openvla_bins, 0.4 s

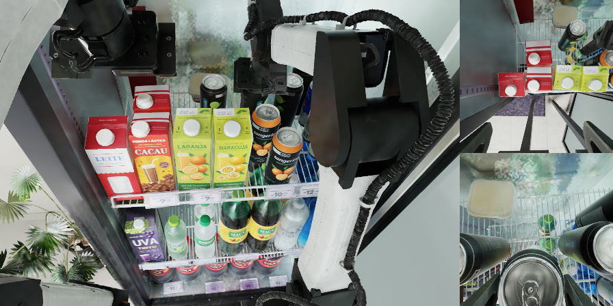R 60 -155 748, -7 9 99, 100 3 6, 66. L -140 -113 439, -9 14 99, 99 -4 10, 94. Camera 654, 6 -62 -79

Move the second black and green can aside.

128 132 132 128 128 128 126 128 128 128 128 128 128 255
